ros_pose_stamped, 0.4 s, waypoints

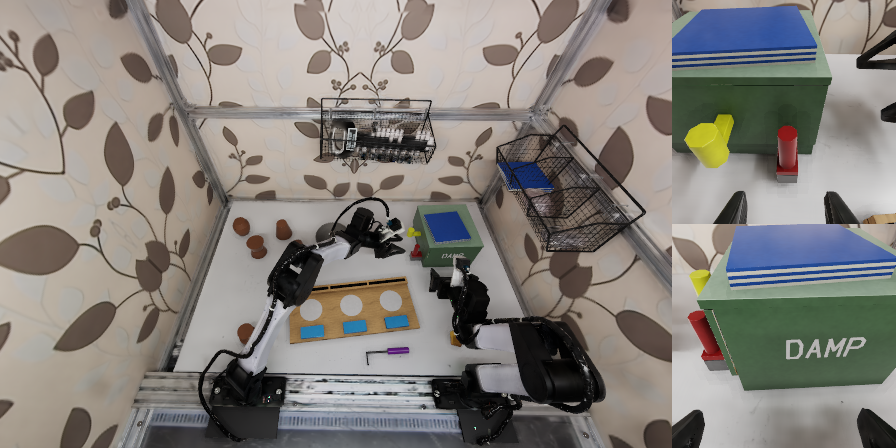R 333 -299 91, 94 -2 -33, -2 -100 -1, 93. L 433 -155 103, 6 -94 -34, -100 -6 -1, 46. Camera -124 55 898, 63 1 -77, 1 -100 -1
right_pose: {position: {x: 0.3332, y: -0.2993, z: 0.0908}, orientation: {x: 0.816, y: -0.010, z: 0.577, w: 0.003}}
right_gripper: {position: 0.0934}
left_pose: {position: {x: 0.4332, y: -0.1551, z: 0.1025}, orientation: {x: 0.594, y: -0.564, z: 0.419, w: 0.392}}
left_gripper: {position: 0.0461}

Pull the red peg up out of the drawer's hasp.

right_pose: {position: {x: 0.3332, y: -0.2993, z: 0.0909}, orientation: {x: 0.816, y: -0.010, z: 0.577, w: 0.003}}
left_pose: {position: {x: 0.4345, y: -0.2052, z: 0.0793}, orientation: {x: 0.597, y: -0.561, z: 0.415, w: 0.395}}
left_gripper: {position: 0.0463}
